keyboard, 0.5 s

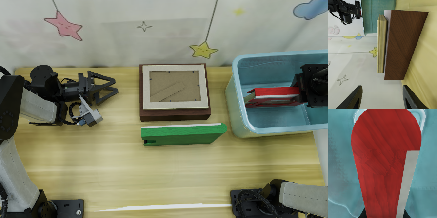R 375 568 239, -8 99 14, 6 14 -99, 26. L -134 650 289, 98 3 17, -2 100 -5, 60. Camera 721, 3 95 32, 100 -3 0

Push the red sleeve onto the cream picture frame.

R> a1 w2 q1 x26 L> a1 r1 w1 x1
